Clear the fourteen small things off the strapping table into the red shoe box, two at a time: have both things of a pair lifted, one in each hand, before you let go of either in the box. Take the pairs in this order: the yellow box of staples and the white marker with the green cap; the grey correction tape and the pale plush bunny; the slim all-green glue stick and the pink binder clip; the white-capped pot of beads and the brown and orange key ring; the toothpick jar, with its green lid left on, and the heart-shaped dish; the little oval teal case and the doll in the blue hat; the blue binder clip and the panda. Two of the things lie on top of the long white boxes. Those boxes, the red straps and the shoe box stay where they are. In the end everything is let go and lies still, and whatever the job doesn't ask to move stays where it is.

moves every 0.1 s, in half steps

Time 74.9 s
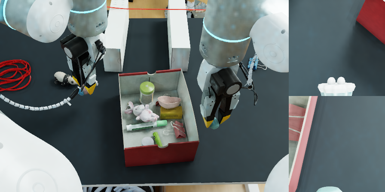C552 R545679369500600500595500532026e621533326 L461686402499600500572500431032e400544337

R372492500500504500490 L546424466501534498490e500458459
R370518499500504500490 L555438459501542498490e504466468
R407566499e413528603 L556462453501540498490
R440602501500498500490e421548602 L555476455501540498490
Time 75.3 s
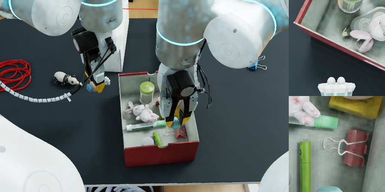C552 R522685370499600501596501529026e606535343 L471676395500600501550500413032e400538331

R485610494 L541490463500530500490
R503596495 L531494474500520500490
R510570499 L515498485500510500490
R510550499 L506500494
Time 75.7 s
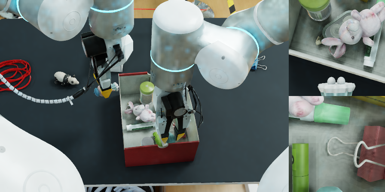C552 R521702369499600500596501529026e598544355 L476675391501600501539500408032e400538331

R505524498498500499514e502520513
R505510498498500499513e510512503
R499502502500502500509
hold
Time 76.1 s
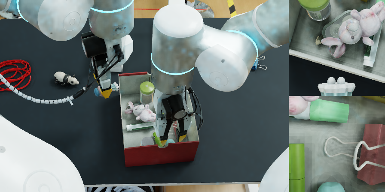C552 R522704369500600500596500529037e598546356 L476675390500600501539500408032e400538331

hold
hold
R500480500
R498458499
R497416505502498501500
